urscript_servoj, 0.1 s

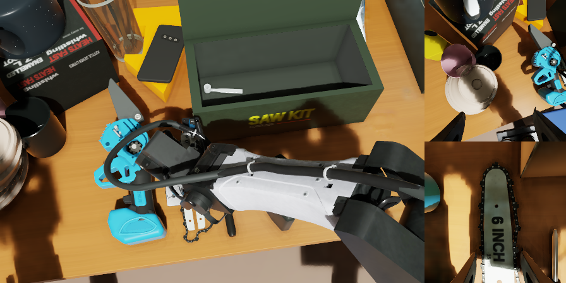R joints 60 118 77 -29 13 50, 259 72 20, 36 18 -91, 16 -98 -13, 49. L joints 26 76 94 -86 17 35, 253 373 295, 45 -10 -89, -21 -98 1, 74. Camera -1 -1 711, 45 4 -89, 3 -100 -4
servoj([1.0471, 2.0639, 1.3417, -0.4999, 0.2348, 0.8710]) # right
rq_move(118) # right
servoj([0.4594, 1.3270, 1.6327, -1.5041, 0.3009, 0.6155]) # left
rq_move(49) # left

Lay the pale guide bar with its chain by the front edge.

servoj([1.0463, 2.0593, 1.3412, -0.4968, 0.2303, 0.8719]) # right
rq_move(102) # right
rq_move(50) # left
